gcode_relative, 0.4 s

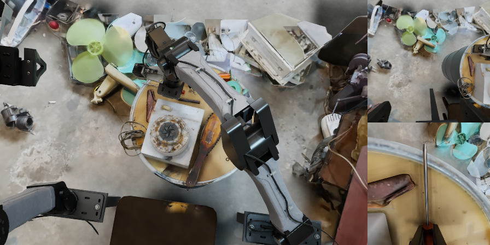R 372 59 17, 5 13 -99, 99 -14 3, 13. L 273 344 304, 45 -1 -89, 0 -100 2, 92. Camera 53 -21 822, 26 3 -97, 12 -99 0

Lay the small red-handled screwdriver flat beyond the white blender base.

T1 G91 G1 X0.2 Y0.0 Z-0.5 A0.1 B-0.1 C0.3 S28.3
